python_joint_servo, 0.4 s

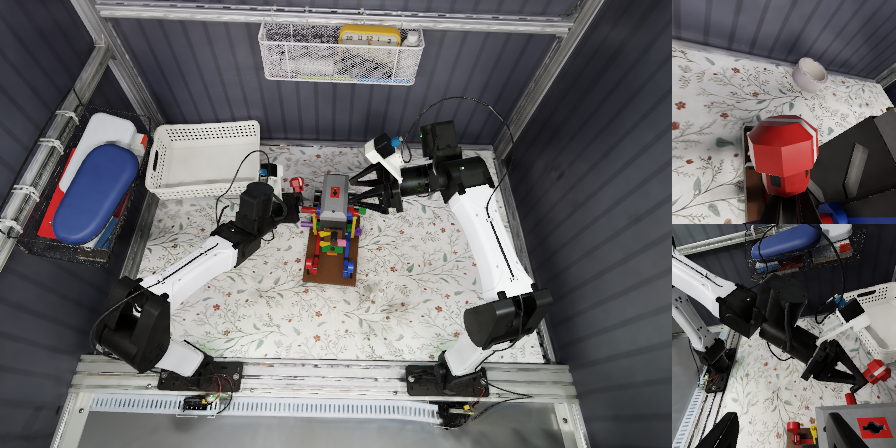R joints 15 98 107 -63 -69 -40, 315 -59 371, -4 96 -27, 98 -2 -20, 54. L joints -28 88 57 4 1 -27, 413 83 192, 77 -44 -46, -24 -87 43, 11. Camera -100 -15 981, 48 -1 -88, 2 -100 2
right.servo_j([0.253, 1.702, 1.866, -1.101, -1.208, -0.706])
right.gripper.move(0.054)
left.servo_j([-0.485, 1.542, 0.999, 0.062, 0.022, -0.466])
left.gripper.move(0.011)

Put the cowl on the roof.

right.servo_j([0.253, 1.710, 1.881, -1.145, -1.221, -0.722])
left.servo_j([-0.492, 1.402, 0.936, 0.182, 0.200, -0.321])
left.gripper.move(0.004)
